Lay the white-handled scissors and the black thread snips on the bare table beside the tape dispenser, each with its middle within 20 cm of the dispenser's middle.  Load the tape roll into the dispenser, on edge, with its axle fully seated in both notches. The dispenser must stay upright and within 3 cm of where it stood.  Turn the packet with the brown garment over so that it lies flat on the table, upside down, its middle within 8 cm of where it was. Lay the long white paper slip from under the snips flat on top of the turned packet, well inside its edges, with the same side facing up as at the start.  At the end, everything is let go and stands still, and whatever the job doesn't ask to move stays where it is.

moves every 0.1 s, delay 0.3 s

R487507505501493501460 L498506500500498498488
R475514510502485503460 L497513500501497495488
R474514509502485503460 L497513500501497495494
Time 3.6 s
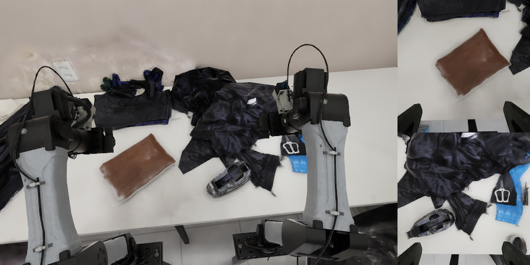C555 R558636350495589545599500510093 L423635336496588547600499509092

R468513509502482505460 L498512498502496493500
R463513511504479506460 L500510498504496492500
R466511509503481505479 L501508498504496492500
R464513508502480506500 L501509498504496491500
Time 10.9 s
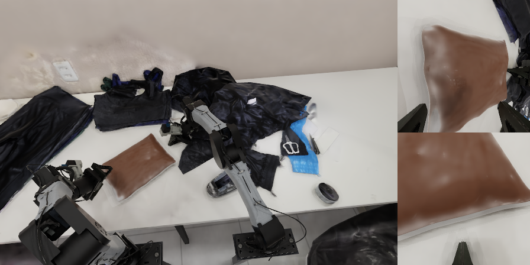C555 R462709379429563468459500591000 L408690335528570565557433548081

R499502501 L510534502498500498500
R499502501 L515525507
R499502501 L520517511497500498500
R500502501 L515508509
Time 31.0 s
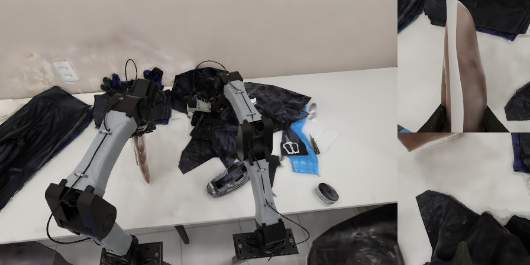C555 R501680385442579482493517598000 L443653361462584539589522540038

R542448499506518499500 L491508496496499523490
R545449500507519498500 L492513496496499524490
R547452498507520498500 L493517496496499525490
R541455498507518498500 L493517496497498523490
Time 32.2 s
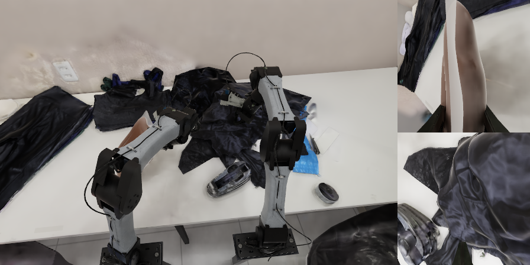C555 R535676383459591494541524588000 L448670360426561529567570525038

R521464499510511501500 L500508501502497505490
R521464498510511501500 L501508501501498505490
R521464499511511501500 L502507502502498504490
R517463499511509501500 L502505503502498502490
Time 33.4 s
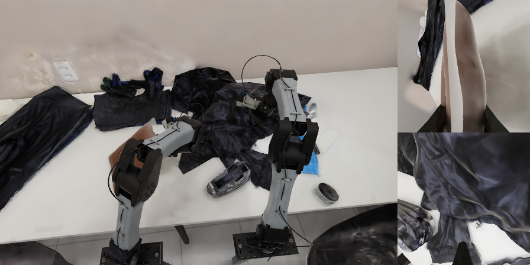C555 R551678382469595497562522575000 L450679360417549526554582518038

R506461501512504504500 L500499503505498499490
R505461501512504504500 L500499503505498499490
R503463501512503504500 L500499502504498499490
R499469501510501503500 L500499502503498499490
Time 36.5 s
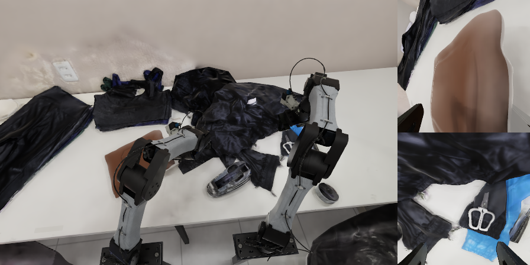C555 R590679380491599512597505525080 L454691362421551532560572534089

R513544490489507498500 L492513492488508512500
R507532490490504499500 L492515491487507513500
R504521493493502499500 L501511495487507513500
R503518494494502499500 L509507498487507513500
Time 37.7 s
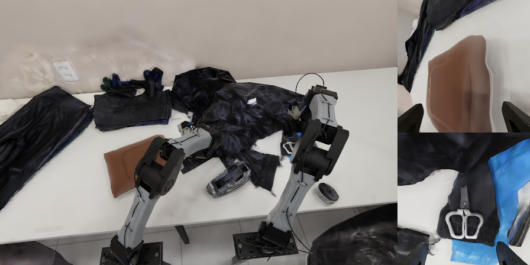C555 R599694378499600504599501511080 L466690366419548534558575532089

L499460497500505504500
L494452496502505502500
L489448494502505501500
L483444491501504501500
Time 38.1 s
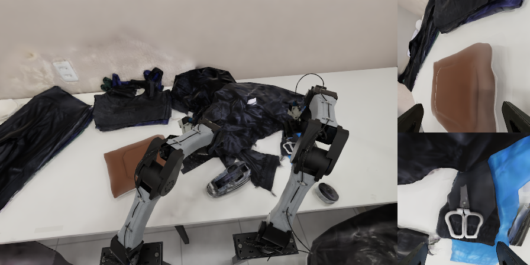C555 R599694378499600504599500511080 L466684366419547535558573535089

L484457491498504504500
L473472486491503504500
L462483483486501502500
L452485478483500500500
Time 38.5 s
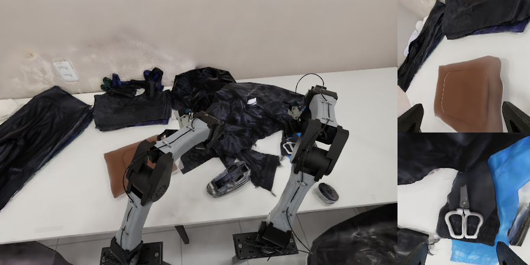C555 R599694378499600504599500511080 L465670366423549540563564543089

L462487481483502500500
L464491478483503499500
L462498476483503497500
L455501472482502495500
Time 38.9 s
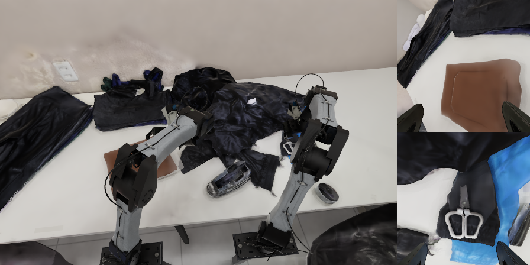C555 R599694378499600504599500511080 L456666363423553536564561546089

L464499476483503497500
L465499475485504496500
L464502475487504495500
L456503470488502493500
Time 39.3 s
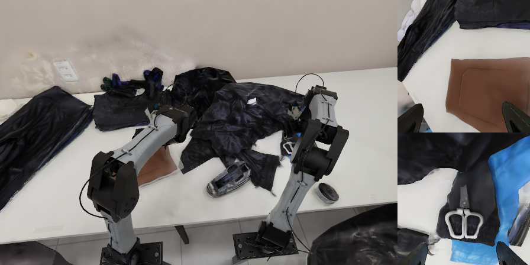C555 R599694378499600504599500511080 L445664359427561530567556549089

L466501474488504496500
L468502474488505495500
L466505474488506494500
L459506470488504492500
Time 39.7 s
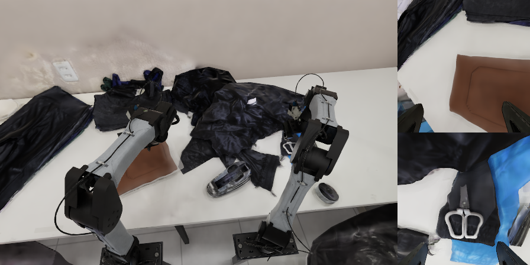C555 R599694378499600504599500511080 L434662354433568528570546555089

L470505473488506494500
L473506474488507493500
L471509474488507491500
L464509471489506490500
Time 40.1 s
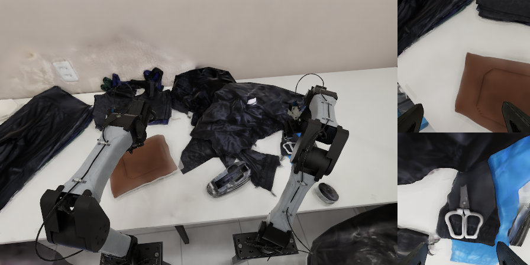C555 R599694378499600504599500511080 L420660348439575526570536562089

L476508475490508492500
L478509476490509491500
L475510476491509490500
L468510473492507488500
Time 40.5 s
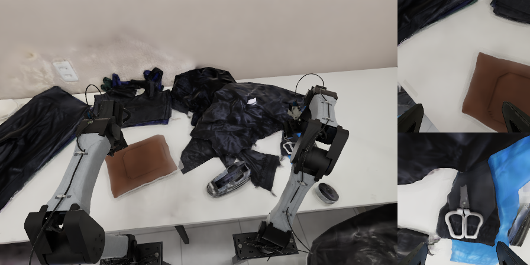C555 R599694378499600504599500511080 L409659343445580524569527567089

L481509477492510491500
L483508479493511490500
L479507480494510488500
L472504478496508487500
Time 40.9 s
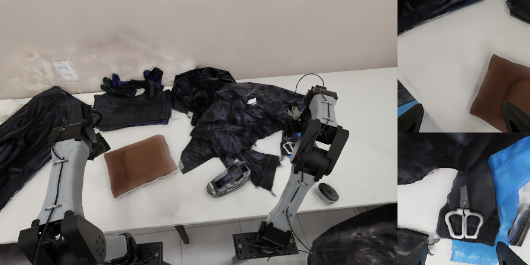C555 R599694378499600504599500511080 L397660337453586521566519572089

L482502485496510490500
L488505489496512490500
L491508490495512490500
L490507489496511491500
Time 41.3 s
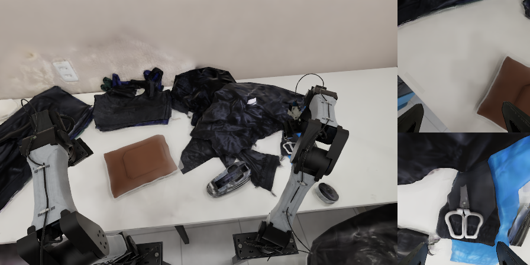C555 R599694378499600504599500511080 L388659332460589521564511576089

L493506491496512492500
L496505492496512493500
L498505493496512494500
L499505493496512495500
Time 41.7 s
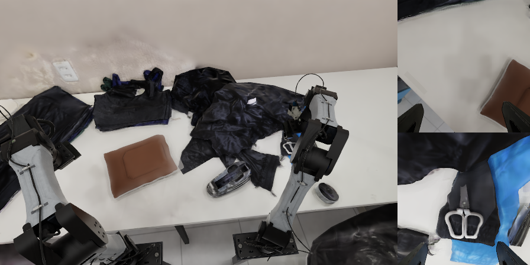C555 R599694378499600504599500511080 L381659329467592522562503578089

L499505493496511495500
L499505493496511495500
L499505493496511496500
L501506494496511496500
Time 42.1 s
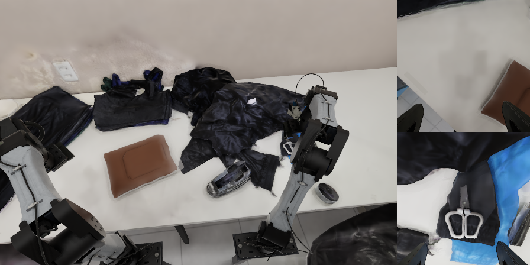C555 R599694378499600505599500511080 L378659328471593523562500578089

L504506495496512497500
L506506496495512497500
L507506496495512498500
L506505496495511498500
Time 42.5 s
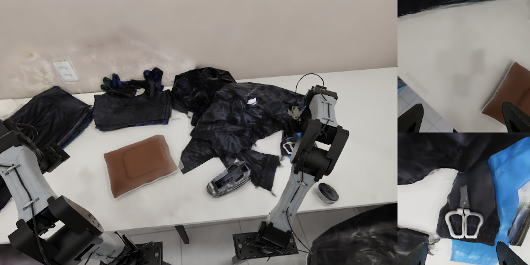C555 R599694378499600505599500511080 L376659327473593524561498579089

L506506496495511498500
L504504497496511499500
L502503498497509500500
L502501499498507501500
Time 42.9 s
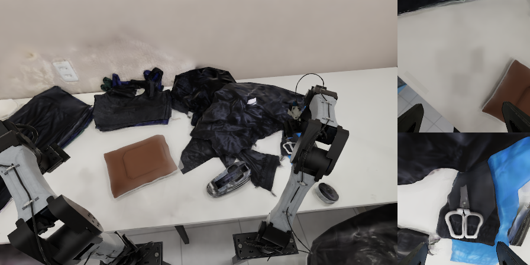C555 R599694378499600505599500511080 L377660326474594523563498578089

L501501499499505501500
L501501499499503500500
hold
hold
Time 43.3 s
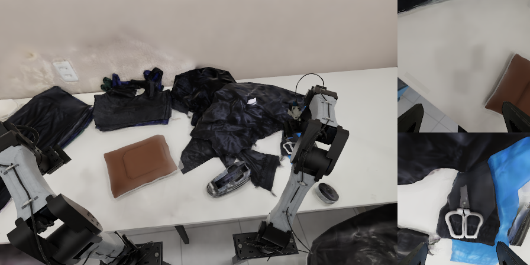C555 R599694378499600505599500511080 L378660326477595523568499574089

hold
hold
R501511500
R502521500
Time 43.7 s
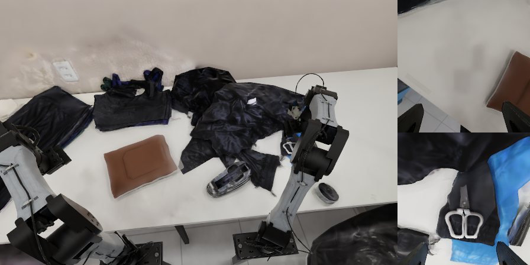C555 R599694378499600505599500511080 L378660326477595523569500572089

R502526498
R501520496
R500519497
R500521498
R499522497497500502500
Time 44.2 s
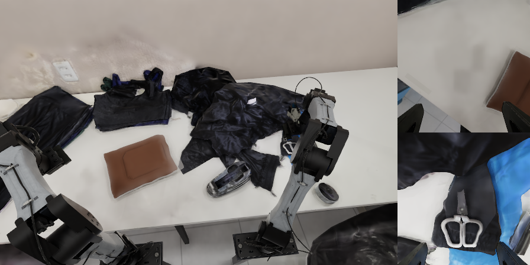C555 R600699379500600507599499510080 L378660326477595523569500572089

R499522497497500502500
R499522496496499502500
R498523496496499502500
R498524496496499502500
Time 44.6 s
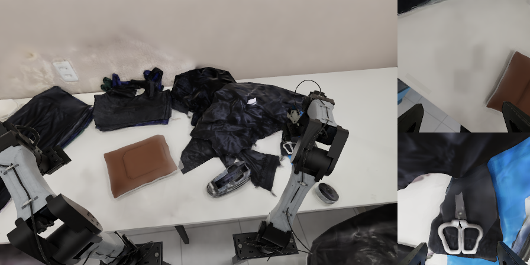C555 R600701379501600508599499510080 L378660326477595523569500572089

R498523496496499502500
R498522496495499502500
R498522496495499502500
R498521496495499502500
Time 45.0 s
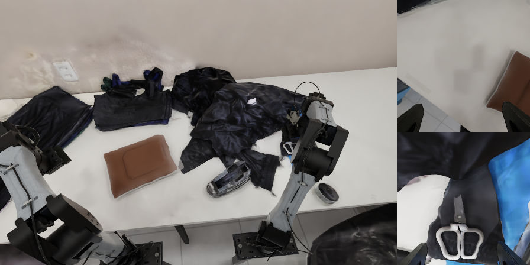C555 R600703379501600509599498510080 L378660326477595523569500572089

R498521496495499502500
R498521495495499502500
R498521495495499502500
R497521495495499503500
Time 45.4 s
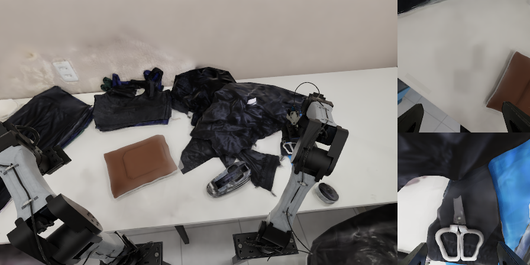C555 R601703379501600509599498510080 L378660326477595523569500572089

R498518495495499502500
R499511497497500501500
R500503499
hold
hold
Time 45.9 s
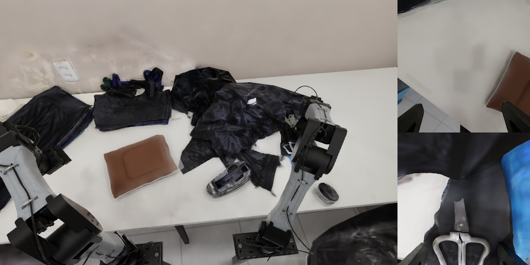C555 R600708378499600505599500510080 L378660326477595523569500572089

R500499500500500500478
R500500500500500500478
R500499500500500500490
R500499500500500500493
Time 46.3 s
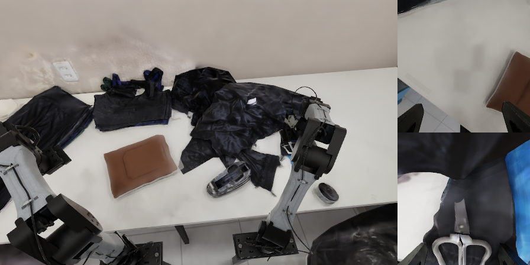C555 R600708378499600505599500510075 L378660326477595523569500572089

R500499500500500500493
R500499500500500500493
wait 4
R500495501
R500491501
R501482502
R502472504
R504461508504500498490
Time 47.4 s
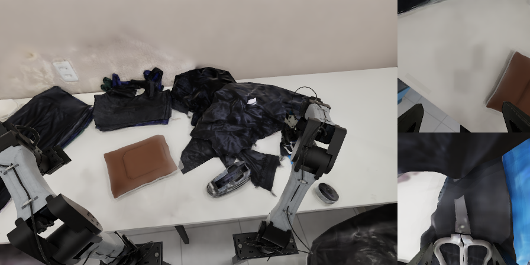C555 R600708378499600504599501510066 L378660326477595523569500572089

R505452510505500497490
R505460511506500497490
R505470511507500497490
R504478508506500497490
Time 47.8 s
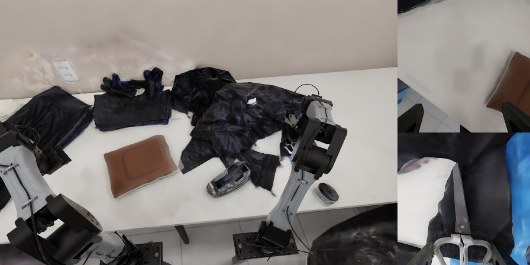C555 R599703376497600499599503510066 L378660326477595523569500572089

R503480507506500497490
R503480507506500497490
R503480507505500497490
R503481506505500498490
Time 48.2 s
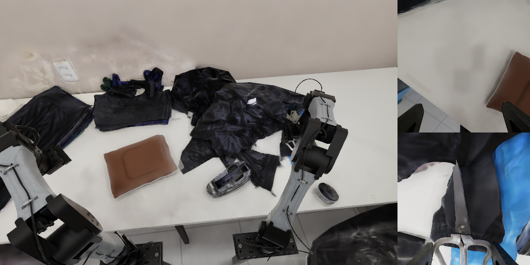C555 R599700377497600500599503510066 L378660326477595523569500572089

R503484506505500498490
R501491503
R500498501
R499502499
R499503499
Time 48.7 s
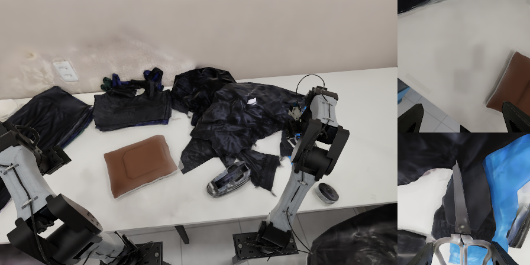C555 R600695378499600505599500510066 L378660326477595523569500572089

R499503500
R499503499
R499503499
R499503499
R500503499
R500503499
R500503499
R490483495499502500490
R480464491498504500490
R471458490499506500490
R468456497504508497490
R464462496504509497490
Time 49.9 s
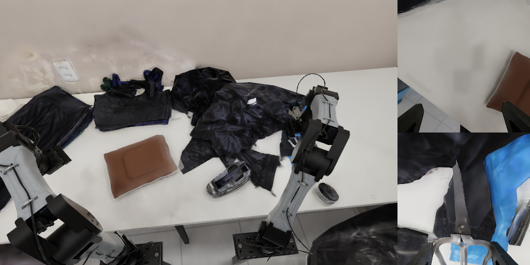C555 R599693376498600502599502510066 L378660326477595523569500572089

R473478493501508498490
R471491487498509500490
R467498483496510500490
R460496482497511500490
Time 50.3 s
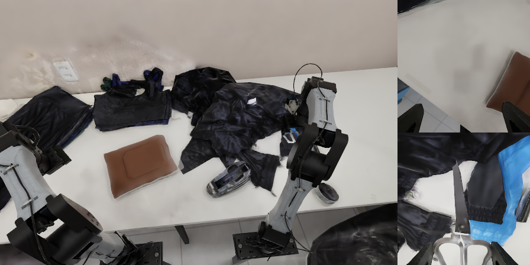C555 R589680374499600506600501506066 L378661326477595522569500572089

R470493488499509499490
R472494488499510498490
R469499485498510498490
R461502483498510498490
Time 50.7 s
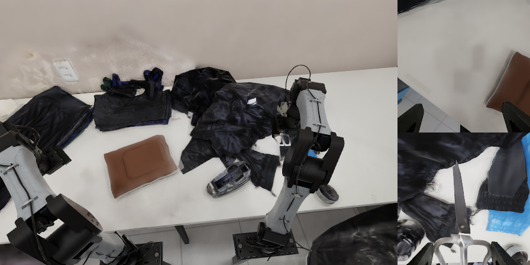C555 R576677369498600503600502499066 L378661326477595522569500572089

R472501488499509497490
R473500487499510497490
R471501486499511497490
R463502483498511497490
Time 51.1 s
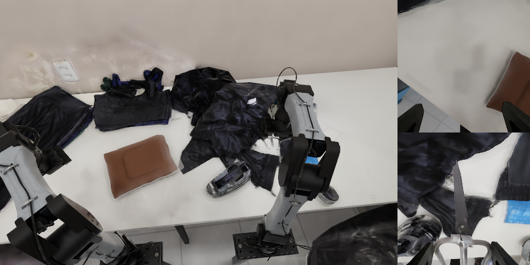C555 R565677364497600503600503494066 L378661326477595522569500572089

R473501488499510497490
R475501488500511497490
R472502486499511497490
R465502483499511497490
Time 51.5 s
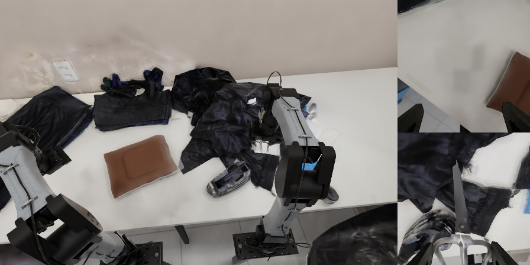C555 R555676360497600502599503489066 L378661326477595522569500572089

R474502487499510497490
R476502487500511496490
R473502486500512496490
R465502483500512496490
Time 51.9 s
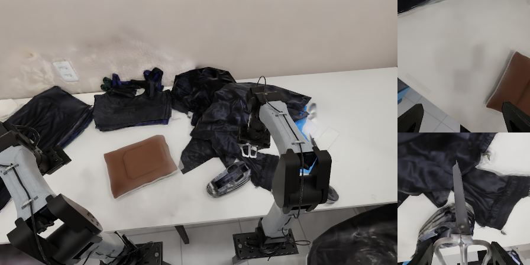C555 R544676356498600502598503483066 L378661326477595522569500572089

R476502488500511496490
R477502488500512496490
R474503487500512495490
R466503484500512495490
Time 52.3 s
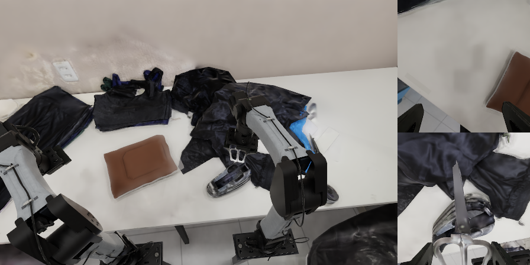C555 R533676351498600501597502477066 L378661326477595522569500572089

R477503487500510496490
R478503488501512496490
R475503487501512495490
R466503484500512495490
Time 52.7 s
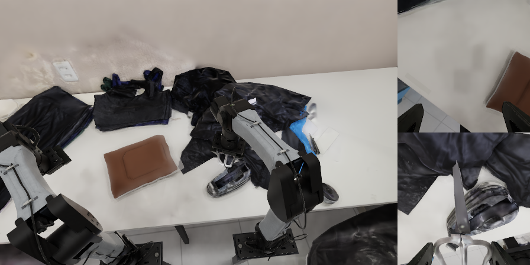C555 R522676347499600501596502471066 L378661326477595522569500572089

R476502490501510495490
R476505494501512496490
R472507494502512495490
R464510491501512495490
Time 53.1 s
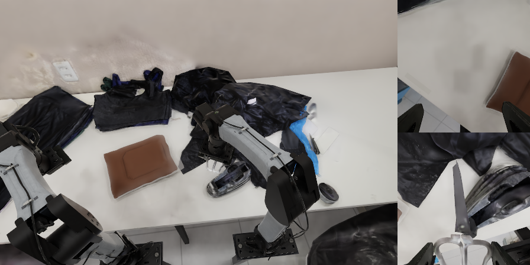C555 R511676340499600501593501464066 L378661326477595522569500572089

R474508495501510495490
R476513497502511496490
R473517496503512496490
R466523493503512496490
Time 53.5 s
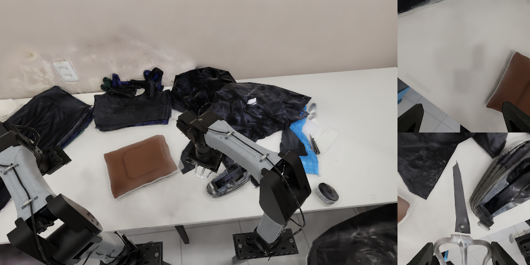C555 R501678335501600500591499458066 L378661326477595522569500572089

R476520495503510495490
R480524498503510495490
R481530499504510496490
R482535497503508495490
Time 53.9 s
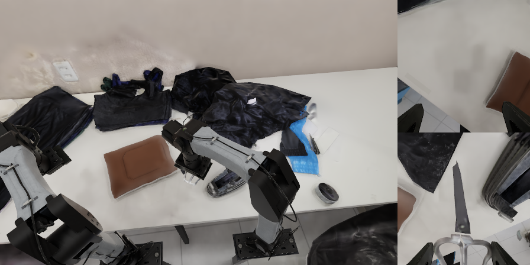C555 R493682332501600501588499453066 L378661326477595522569500572089

R493544495501507493490
R501546497500506492490
R506541498500505492490
R507537498501503492490
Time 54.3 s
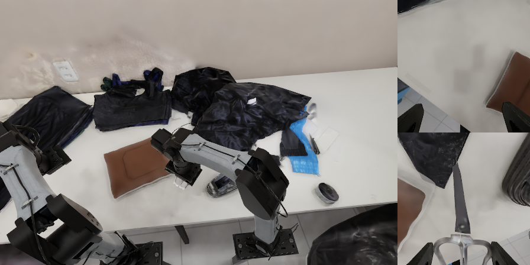C555 R483690331498600503585503447066 L378661326477595522569500572089

R507532498501502493490
R507530498501502493490
R508528498501502493490
R508525498501501493490
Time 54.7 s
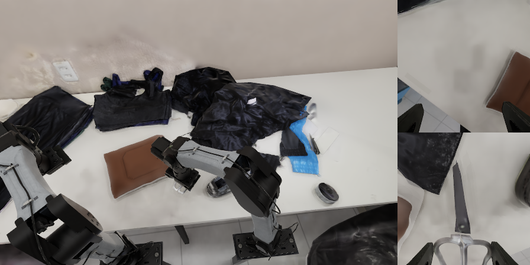C555 R483699331499600503583502445066 L378661326477595522569500572089

R508520498501501493490
R508519499501501493490
R507520499501501493490
R508522499501501493490
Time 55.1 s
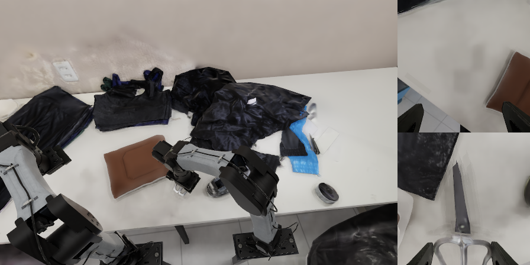C555 R483703330500600503583502444066 L378661326477595522569500572089

R508523498501501493490
R509520498501501493490
R509517498501501493490
R508514498501501493490
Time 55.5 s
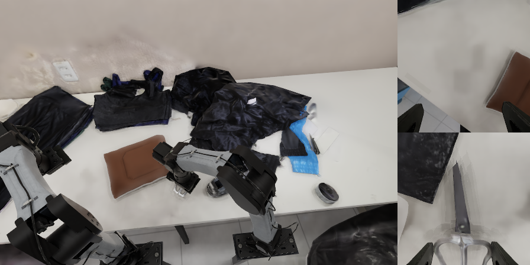C555 R483705331499600503583502444066 L378661326477595522569500572089

R507513499501501493490
R507513499501501493490
R507513499501501493490
R506510499501501495490
